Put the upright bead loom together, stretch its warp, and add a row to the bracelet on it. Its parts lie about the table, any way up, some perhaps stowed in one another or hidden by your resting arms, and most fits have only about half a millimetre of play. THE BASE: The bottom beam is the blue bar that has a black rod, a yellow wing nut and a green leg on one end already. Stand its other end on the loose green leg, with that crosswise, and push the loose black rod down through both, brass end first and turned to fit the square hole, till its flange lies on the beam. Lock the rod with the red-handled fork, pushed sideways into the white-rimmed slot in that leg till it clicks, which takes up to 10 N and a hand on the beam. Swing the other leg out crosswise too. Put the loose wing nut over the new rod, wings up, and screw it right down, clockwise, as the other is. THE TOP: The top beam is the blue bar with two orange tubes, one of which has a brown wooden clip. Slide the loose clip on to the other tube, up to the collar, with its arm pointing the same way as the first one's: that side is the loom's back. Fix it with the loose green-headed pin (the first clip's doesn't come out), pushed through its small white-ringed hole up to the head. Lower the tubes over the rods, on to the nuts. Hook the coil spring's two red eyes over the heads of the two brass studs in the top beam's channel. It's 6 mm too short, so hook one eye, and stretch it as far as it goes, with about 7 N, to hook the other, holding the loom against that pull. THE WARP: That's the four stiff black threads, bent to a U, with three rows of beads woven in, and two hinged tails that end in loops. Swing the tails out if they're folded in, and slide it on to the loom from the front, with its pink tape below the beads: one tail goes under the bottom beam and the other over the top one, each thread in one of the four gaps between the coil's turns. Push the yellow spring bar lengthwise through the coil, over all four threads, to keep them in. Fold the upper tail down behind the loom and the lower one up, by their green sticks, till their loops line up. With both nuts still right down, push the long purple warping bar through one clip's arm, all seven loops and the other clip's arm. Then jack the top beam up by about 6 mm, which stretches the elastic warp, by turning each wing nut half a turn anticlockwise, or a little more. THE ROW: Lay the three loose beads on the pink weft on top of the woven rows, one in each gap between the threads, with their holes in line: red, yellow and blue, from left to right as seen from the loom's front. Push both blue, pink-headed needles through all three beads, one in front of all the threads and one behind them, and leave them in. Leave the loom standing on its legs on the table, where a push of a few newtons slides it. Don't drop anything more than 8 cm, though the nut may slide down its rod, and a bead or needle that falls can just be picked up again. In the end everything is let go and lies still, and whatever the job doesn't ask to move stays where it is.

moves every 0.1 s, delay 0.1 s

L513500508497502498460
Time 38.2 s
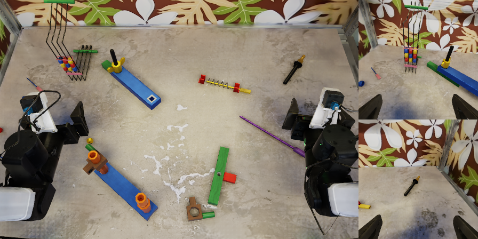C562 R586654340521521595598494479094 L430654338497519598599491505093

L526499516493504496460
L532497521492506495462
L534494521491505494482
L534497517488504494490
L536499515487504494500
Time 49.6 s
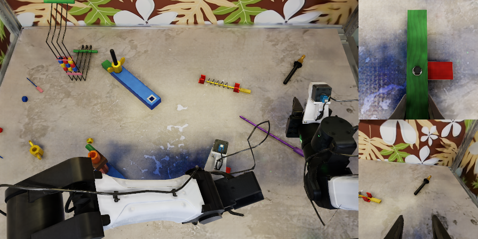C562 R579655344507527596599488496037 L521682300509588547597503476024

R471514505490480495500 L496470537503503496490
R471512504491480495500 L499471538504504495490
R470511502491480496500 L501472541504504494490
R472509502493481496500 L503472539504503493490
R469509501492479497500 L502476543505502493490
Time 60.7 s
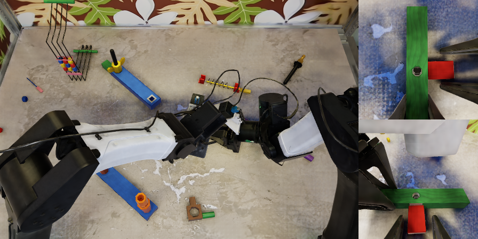C562 R520681335411537525527501596037 L510683328511589544597501475024

L472550467482502514490
L472550467482502514490
L472550467482502514490
R500500500500500500463 L472550467482502514490
R500500500500500500463 L471550467482502514490
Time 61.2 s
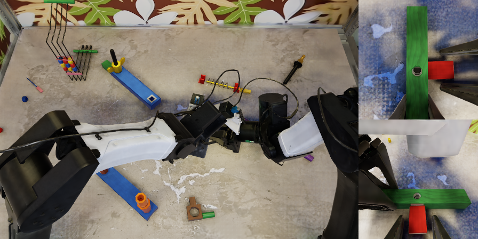C562 R520681335410537524527501596029 L510683328511589544597501475024

R501500501500500500479 L471550467482502514490
R501500501500500500479 L472550467482502514490
R501500501500500500479 L472550467482502514490
L472550467482502514490
L472550467482502514490
L472550467482502514490
L472550467482502514490
L471550467482502514490
L471550467482502514490
L472550467482502514490
L472550467482502514490
R503500500 L471550467482502514490
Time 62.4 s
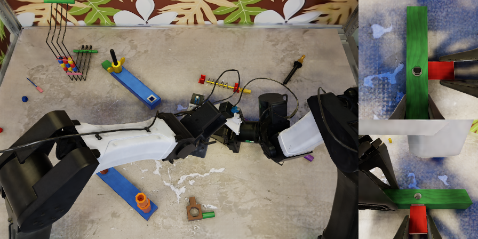C562 R520681335410537524526502596022 L510683328511589544597501475024

R506501499 L472549467482502514490
R507501498 L472550467482502514490
R509501498 L471550467482502514490
R511501497 L471550467482502514490
R500500500 L471550467482501515490
R500500500 L470550467482501515490
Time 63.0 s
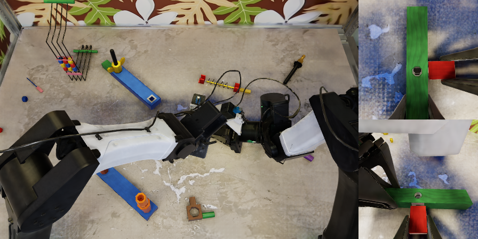C562 R521681334410536523525502597022 L511683328512589544596500473024

L469550468482500515490
R501500501 L469550468482500515490
R504502501499502498490 L464546470484499516490
R508505501498504496490 L459542472485498518490
R510507500497505495490 L453542472485497520490
R512510499496506493490 L447542471484496522490
R512510499496506494490 L447542471484496522490
R511509498496506494490 L447542471484496522490
R511509498496506494490 L447542471484496522490
R511509498496505494490 L447542471484496522490
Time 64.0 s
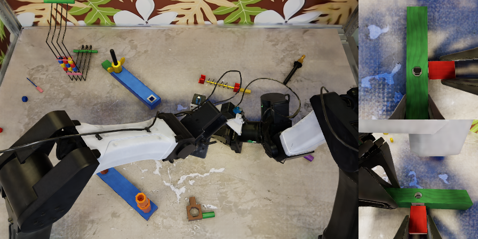C562 R521681334410537523525502597021 L511683328512589544596500473024

R511509498496505494490 L447542471484496522490
R511509498496505495490 L447542471484496522490
R511509499496505495490 L447542471484496522490
R511509499496506495490 L447542471484496522490
R511509499496506495490 L447542471484496522490
R511509499496506495490 L447542471484496522490
R511509498496506495490 L447542471484496522490
R510509498496505495490 L447542471484496522490
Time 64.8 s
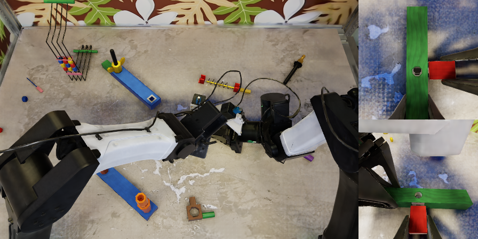C562 R521681334410537523525501597021 L511683328512589544596501473024

R510508499496505495490 L447542471484496522490
R500500500500500500490 L500500500500500500490
hold
L498502499
L497502499
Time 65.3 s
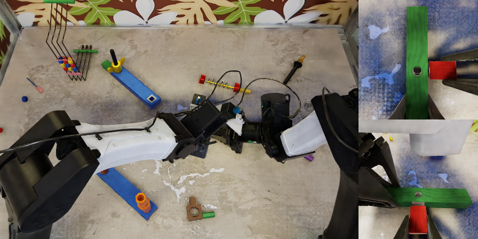C562 R521681334410538523526501597021 L511683328512589544596501473024

R504501500499501499490 L497502499
R507501499499501498490 L497502499
R507501499 L497502499
R509501498499502497490 L497502499
R511501497499502496490 L496502500
R511501498499503496490 L496502500
R513501497499503496490 L495502500
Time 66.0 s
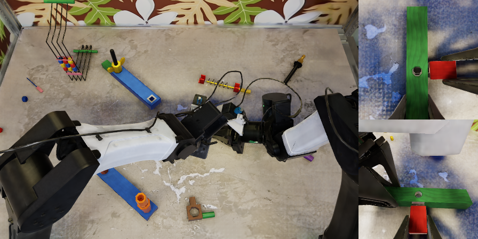C562 R522681334411539523525501597021 L512683327513589543596499472024

R514501497499503495490 L493502501
R513502497499503495490 L492503501500499503490
R500500500500500500490 L491502502500498503490
R500500500 L490502503501498504490
L489502503501498504490
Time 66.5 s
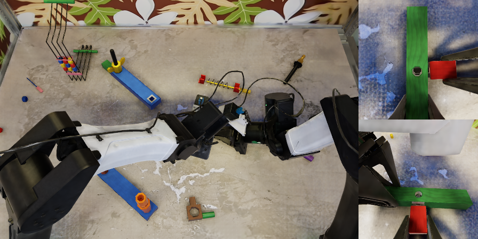C562 R524681333412541523526502597021 L513683327516589542596497471024

L490502503501498504490
R503503499499502497490 L485504503501497505490
R506505499497503494490 L481505504500495507490
R508508497495505492490 L476506504500494508490
R510510496494506489490 L471507504500493510490
R512512495493507488490 L466509505500492512490
R513514494492507488490 L462510506500491513490
R515515494491508488490 L460510506500490514490
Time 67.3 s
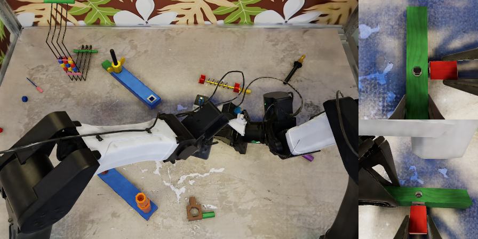C562 R524681333414544524527501596021 L513683327515589542596497471024

R518516494490505488490 L460510506500490514490
R521516494489503487490 L460510506500490514490
R521516493489503488490 L460510506500491514490
R521517492491509493490 L460511506500492515490
R522518491494516499490 L460510506500492515490
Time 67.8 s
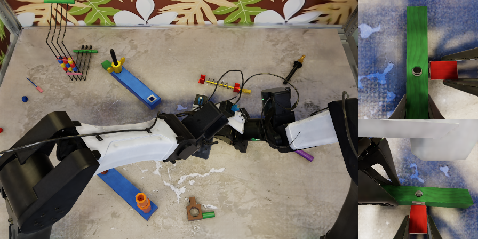C562 R524681333415549521525501597022 L513682327515589542596497472024

R523517491493513497490 L460510506500492515490
R523514495492508493490 L461510506500491514490
R514511500493504492490 L474510503500493509490
R500500500500500500490 L500500500500500500490
R500500500500500500490 L500500500500500500490
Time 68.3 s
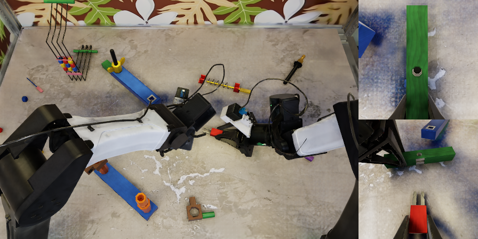C562 R529682332416549525531504595022 L497682333493589546598515485024

L508500499499502497490
L514501497499503495490
L522501496499505492490
L529501494499506490490
L531501494499506490490
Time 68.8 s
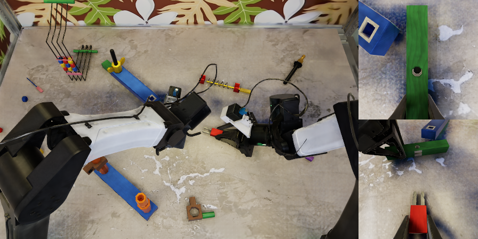C562 R529682332416549525531504595022 L491682334484587546597523489024

L531501494499506490490
R503500499500499499490 L538497493498507487490
R506499498501498499490 L545493492498509485490
R509499497502497499490 L549493492497509483490
R510500495502497499490 L550492494497509482490
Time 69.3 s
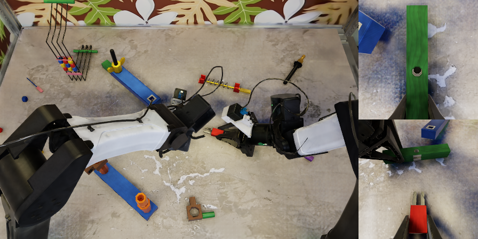C562 R530682332416549525530503595022 L496682331490589545597519484024

R509500495502497499490 L549493496498509482490
R507501494502497499490 L546495496498508483490
R506501494502497499490 L543497496498508485490
R504501494 L536498497498506488490
R502501495 L533500499498506489490
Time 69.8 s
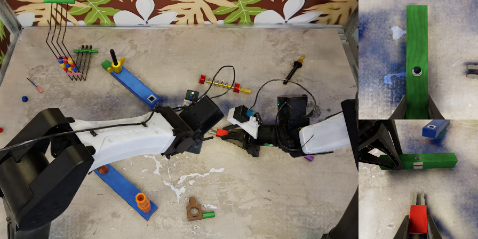C562 R533682331415548524528501596022 L506681330504590544597507478024

R501501495 L530504498498505490490
R500501496 L528507498498505490490
R500501496 L528508497498505491490
R500501496 L528508497498505491490
R500501496 L528508496498505491490
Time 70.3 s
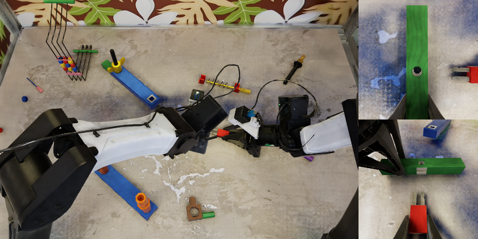C562 R533682331415547524527500596022 L510681330509589544597502476024

R500501497 L526507497498505492490
R500501497 L523506497498505492490
R500501498 L521504498498504493490
L520504498498504493490
L519504498498504494490
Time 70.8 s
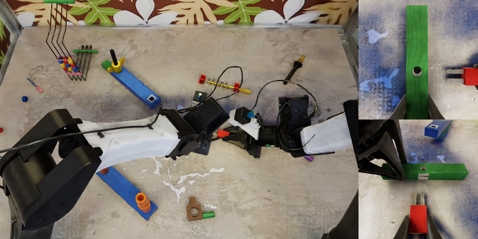C562 R533682331416548524527499596022 L512682329512589543597499474024

L518504498498504494490
L516503499499503495490
L512501499499502496490
L506501499
L502501499
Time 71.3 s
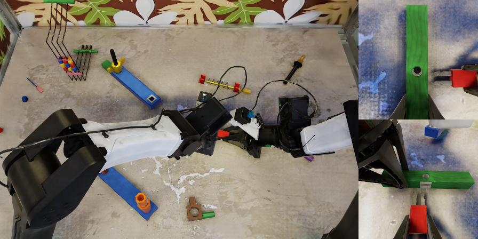C562 R533682330416548524527499596022 L517682329518589542596494472024

hold
L499502499
L498502499
L498502499
L498502499
L498502499
L498502499
L498502499
L498502499
L498502499
L498502499
L498501499
L498501499
L499501499
L499501499
L499501499
R500500499500500500517 L499501499500500501521
R500500499500500500517 L499501499500500501521
R500500500500500500515 L499501499500500501519
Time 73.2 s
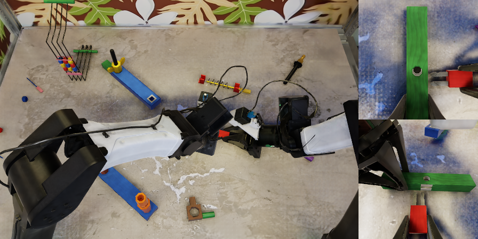C562 R533682331416548524527499596030 L518682329519589542595493471034

L496502500
L495502501
L495502501
L496502500
L497502500
L497502499
L497502500
L497502499
L497502499
L498502499
L498502499
R503499499 L494489495
R506497498 L490477491
R508496497 L482468495501498500500
R509494497 L475459501502497499500
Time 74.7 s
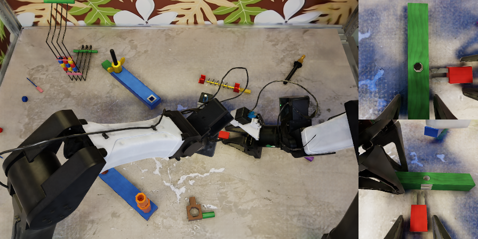C562 R534682330416549524527500596037 L515682327516590540596496471044

R510492498 L474452514505497495500
R510491499 L473449526508496492500
R508490500 L478455526508497492500
R507489500503499501500 L479458524508498492486
R507488501503499501500 L480460522509499492486
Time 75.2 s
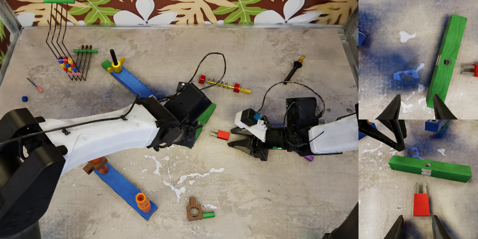C562 R538682328417551522528503596037 L502674331511591541598498478041

R507486502504499501500 L478459522509500492492
R507485503505499502500 L475456524510499492500
R507483505506499502500 L475455524511499492500
R507481506507499503500 L473456522511500492500
R506477508507500503500 L472457521511500492500
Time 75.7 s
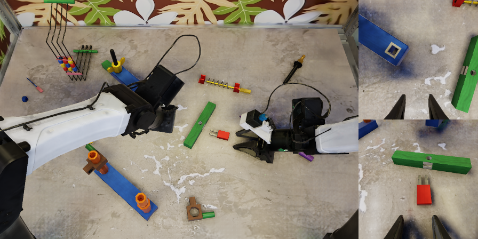C562 R541682326418553521529506596037 L488668337509589545599499483030

R506474510508501503500 L472457521511500492500
R506471511509502503500 L473457521512500493500
R509467513509504504500 L475459526513499494500
R511464513509505504500 L477461530514499495500
R511463513509506504500 L481464532514499495500
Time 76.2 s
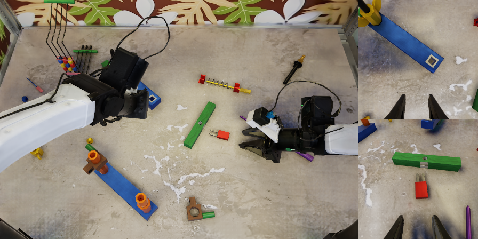C562 R545677326419553525533505594037 L472661343506587549599499489030

R513459511508508504500 L485463539515498495500
R516457509507509504500 L489462548517498494500
R518455509507510504500 L492460555519497495500
R520452506507512505500 L491465559519497496500
R521452502506513505500 L489470558519496497500
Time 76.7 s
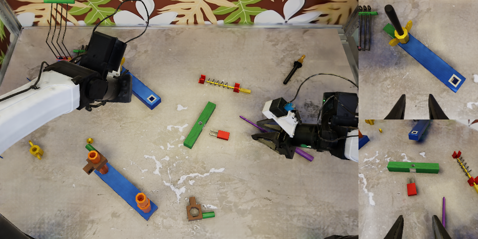C562 R552666327423552537545502589037 L462658354501584554600501496030

R521452500506514505500 L487471557518496498500
R521451498506514505500 L488474556518496498500
R520455495506514505500 L490475553518497498500
R518459494506512505500 L493477548518498498500
R512467496505509505500 L496475540517498497500
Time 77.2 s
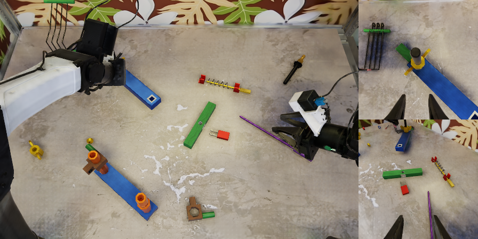C562 R561652324431549554562501579037 L455661368496581559600503502030

R509471497505507504500 L500470533516499497500
R507474497505506504500 L503466528515500497500
R507474498507506503500 L504464525515501497500
R506475499507505503500 L504466523514501497500
R505476500507504502500 L504468521513500497500
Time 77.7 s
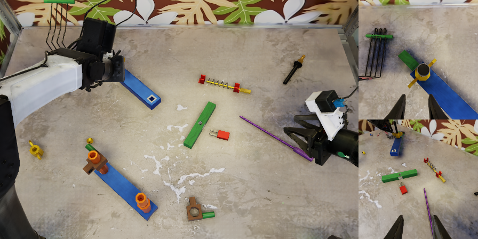C562 R565647321437548561571504571037 L454662372495579561600504504030

R505477502508503502500 L504469521513500496500
R505477502508503502500 L503471519512500497500
R505476502508502501500 L502477514510500497500
R504476502509502501500 L502483508507500498500
R502478504509501501500 L502487504504500498500
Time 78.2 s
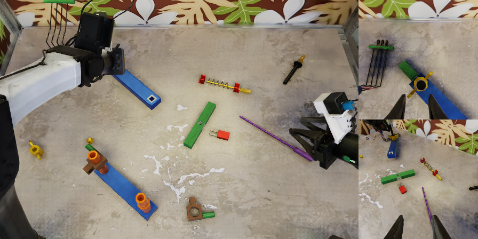C562 R568645319440547564575505566037 L454657376496574567600502504030

R501479506509500500500 L501490502
R500481506509499500500 L501491500
R500482506509498500500 L501492500
R500481507509498500500 L501495499
R500482507509498500500
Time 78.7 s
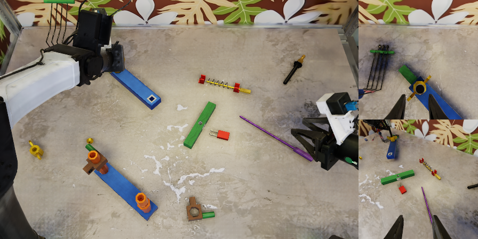C562 R568644318441547565576505565037 L455654377497572570600500504030

R499483506508498500500 L500502498
R499485505507498500500 L500504498
R499488504505498500500 L500503498
R500492503503499500500 L500503498
R500495502 L500503498
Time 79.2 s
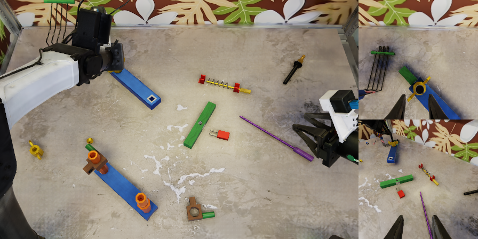C562 R568640320440542568575501566037 L455653377497571570600500504030

L500503498
L500503498
L500503499
L500503499
L500502499
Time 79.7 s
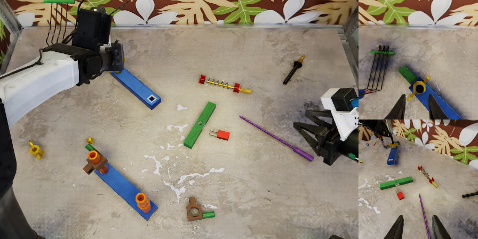C562 R568639320439541568575500566037 L455654377497572570600500504030

R500502500
R500502500
R501502500
R501502500
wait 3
L500504502
L501506503
L501507504
L501510506501501500500
L501512507
L501513508
L502517508
L502521508
L502521507
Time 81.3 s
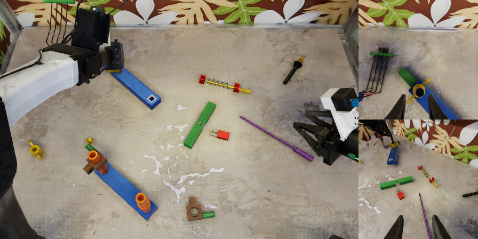C562 R568639320439542568575501566037 L455654378498571571600499504030

L502519508
L502517509
L501516509
L501517510
L501516510
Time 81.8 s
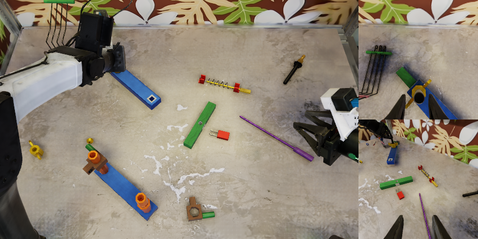C562 R568639320440542568575501566037 L455658379498572570600499504030

L502515510
L502514511
L502514512
L502513511
L501511509
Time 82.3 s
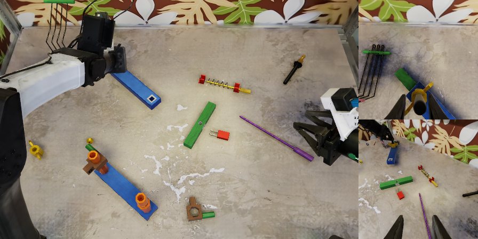C562 R568639320440542568575501566037 L455661381498572570600499504030

L502509508
L502508507
L502508507
L502509506
L501508505
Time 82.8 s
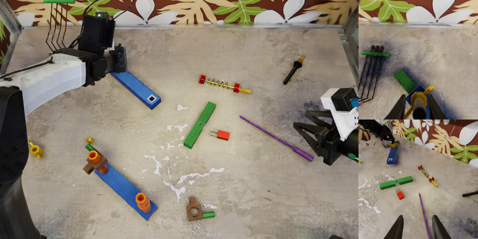C562 R568639320440542568575501566037 L455662382498571570600499504030

L501505503
L501500502
L500498502
hold
hold
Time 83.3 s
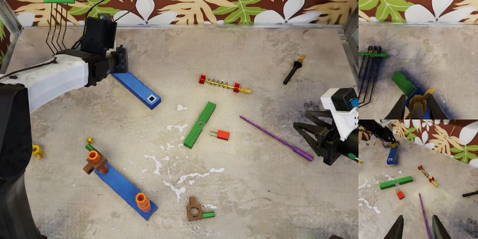C562 R568639320440542568575501566037 L455663383498571570600500503030

hold
hold
L500500499499500500470
L500500499499500500470
L500500499499500500489
L500500499500499500489
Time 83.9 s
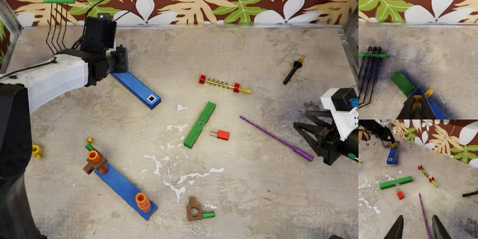C562 R568639320440542568575501566037 L455663383498571570600500503012

L500501499500499500489
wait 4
L506488494498497500490
L512476490497495499490
L519469482496491499490
L530463477497488497490
L527463481500489496490
L526462479503487496490
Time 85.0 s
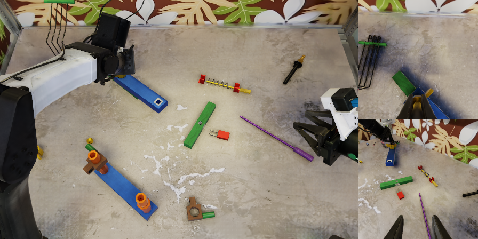C562 R568639320440542568575501566037 L461662377492578563600503509012

L522462477504484496490
L519461477505482497490
L521460474508481498490
L524463472510481498490
L521467472510482498490
